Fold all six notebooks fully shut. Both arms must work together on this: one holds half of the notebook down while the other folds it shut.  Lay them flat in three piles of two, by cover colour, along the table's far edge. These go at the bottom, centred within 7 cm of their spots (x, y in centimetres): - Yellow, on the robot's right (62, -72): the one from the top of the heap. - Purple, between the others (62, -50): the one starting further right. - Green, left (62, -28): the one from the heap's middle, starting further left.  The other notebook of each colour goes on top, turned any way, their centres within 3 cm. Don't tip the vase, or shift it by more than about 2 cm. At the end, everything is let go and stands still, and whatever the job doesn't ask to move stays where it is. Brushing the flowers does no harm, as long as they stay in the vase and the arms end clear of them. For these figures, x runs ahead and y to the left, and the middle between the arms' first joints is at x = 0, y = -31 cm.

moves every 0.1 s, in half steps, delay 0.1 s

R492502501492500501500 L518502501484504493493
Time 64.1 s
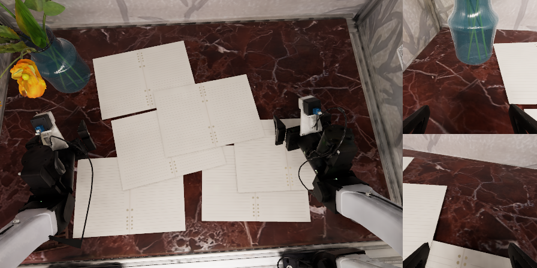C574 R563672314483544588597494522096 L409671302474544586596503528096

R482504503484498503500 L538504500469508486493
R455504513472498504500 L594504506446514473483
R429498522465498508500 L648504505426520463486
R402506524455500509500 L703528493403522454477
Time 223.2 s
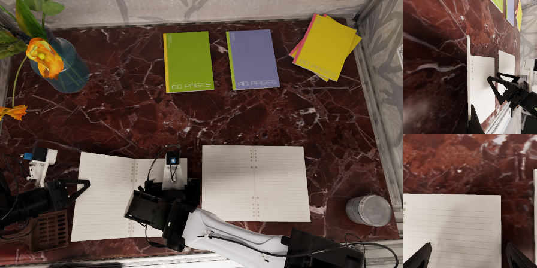C574 R481686268490583554599509503091 L431672265570560539564423503002

R492478507508500506500 L502506492494500498498
R496484508506500504500 L502506494
R496490506 L500506494
R500498502 L500506496
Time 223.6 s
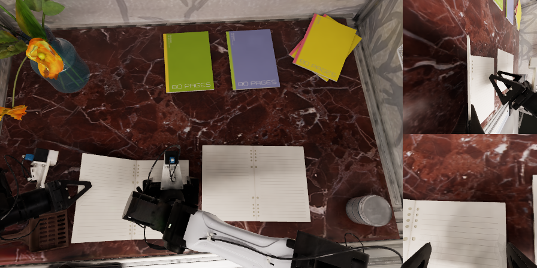C574 R480683269488581557599512503091 L432672264571559538563422504002

L500506496
L500506496
R502504500 L500506496
R502504500 L500504496
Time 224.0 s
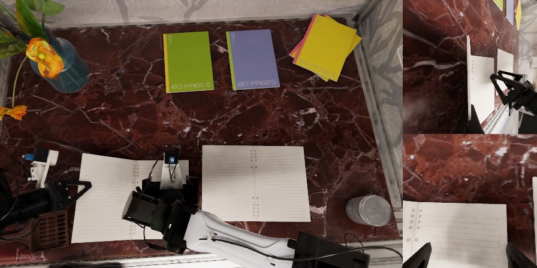C574 R480683269488581557599513504091 L432672264571559538562422504002

R502504498 L500504496
R502504500 L500504496
R502504498 L500504496
R502504498 L500504496
R502504498 L500504496
R502504500 L500502496
R502504500 L500502498
L500502498
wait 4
R536482504507488486500 L500498504492496499498
R569462510514474475500 L499494512486490497498
R587434512524462469496 L490488533482482497498
R581408517532454470500 L482484557480478499498
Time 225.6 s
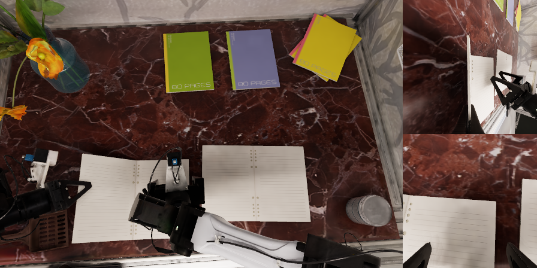C574 R488680268489580559599503515090 L432672264571559537560421511002

R577404517540448464493 L485478581480474501498
R577414515543442459495 L488476599482468503498
R581430513547440447492 L507470617486466505498
R581434513552438443494 L524466628488462505498
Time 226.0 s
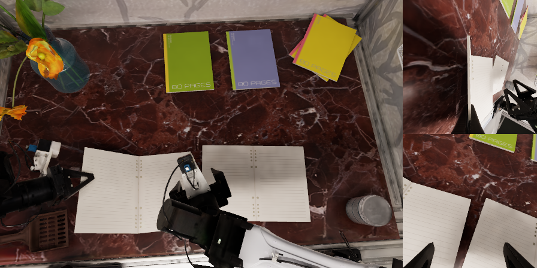C574 R502666269484571569590481540081 L435670271570563532556423530002

R575442513554438437491 L552466634492464503498
R571446514556438435494 L570466633496466502498
R559456516558442434491 L586470628498472500498
R551462517560446434494 L594472624500476498498
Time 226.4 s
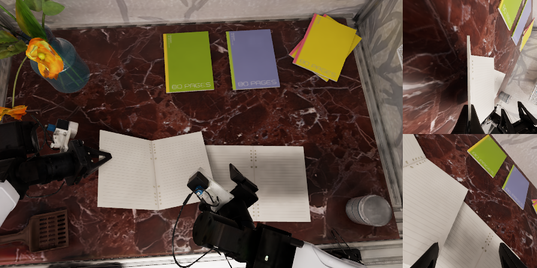C574 R516659269480557580562444555071 L448667284566568531555427541002

R541472521560452438491 L593476618502480498498
R533476524560456442494 L589480610502484496498
R520484527555462449492 L574484599504488496498
R508488529553466455495 L564488590506492496498
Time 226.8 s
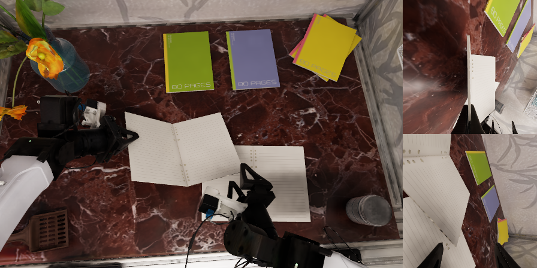C574 R525660271476543587525416548060 L463667297565570530555430545002

R494500530544468463494 L544496569506498498498
R486510529540470468500 L531504550504502498498
R496528530526482474500 L518504533
R506542524513492477500 L513504523
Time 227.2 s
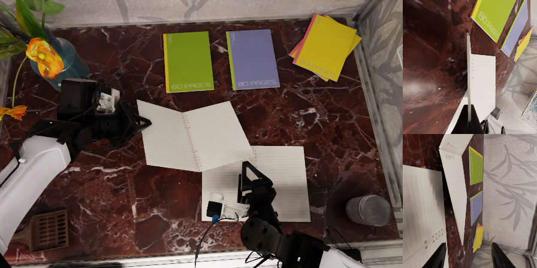C574 R529666275475534590496406534055 L468667303565570530555429545002

R501518518509496491500 L511502519
R491498511506496502500 L511502519
R486486507505496508500 L511502517
R486488505503496508500 L511502519
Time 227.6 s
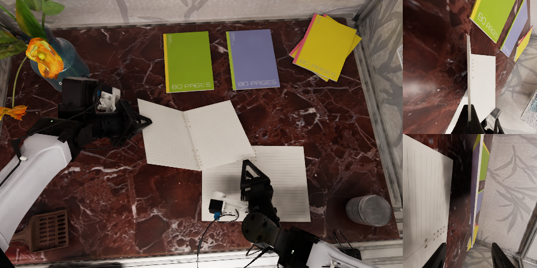C574 R530669277477533591489406532055 L468667303565570530555429545002

R490494503501496508500 L511502519
R490496503501498508500 L509502515
R492498501500498506500 L505502508
R494502500 L504502504
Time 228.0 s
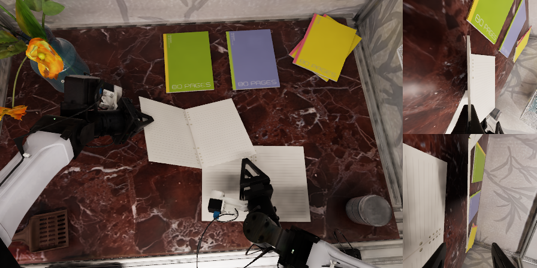C574 R529668277475532592491405530055 L469667305566569531555428544002

hold
hold
hold
hold
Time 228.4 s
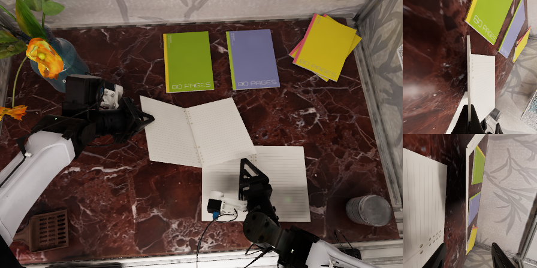C574 R528668277474532591491405530055 L469667306566569531555428543002

hold
R479494517503494508495
R456486533507486516495
R455494549505488512489
R456492555505490508491
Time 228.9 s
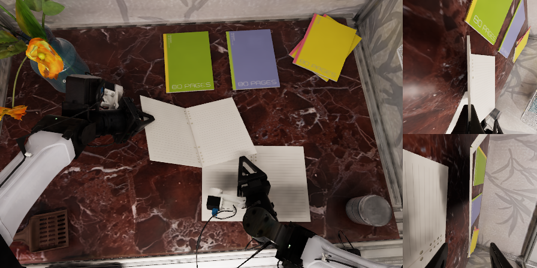C574 R527672281473533590492406532047 L469667306566569531555428543002

R465490550506494506478
R473494542506496504482
R484496525504498500474
R489494517504498500483
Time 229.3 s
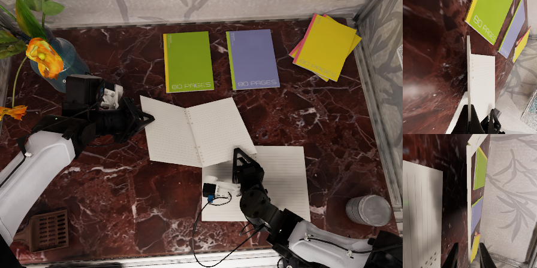C574 R525674288473533590493406532016 L469667306566569531554428543002

R489490509504498500484 L502492502502498496498
R492494505504498500493 L505484508504498494498
R492498503 L509478513505492488514
R492498503 L511470517507486482513
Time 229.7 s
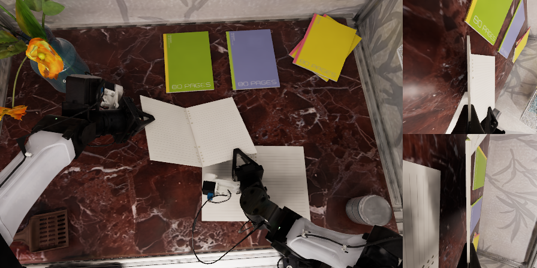C574 R525673288473532591493405531002 L469668306565569532554429545004

R492496501 L522464531505478488527
R492496501 L535444552512476497518
R492496501 L563414576524478498528
R492496501 L583390589532480496519
